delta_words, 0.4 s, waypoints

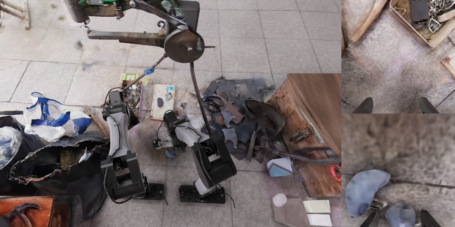R 42 952 307, 0 100 0, -9 0 100, 53. L -190 847 375, -3 97 23, 78 -12 62, 59. Camera 965, 1 89 46, 100 -1 0

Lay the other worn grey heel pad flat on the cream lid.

R right 1 down 1 cw 1 tipright 1 close 53 L left 7 up 28 away 4 tipnear 5 cw 22 tipleft 3 open 1
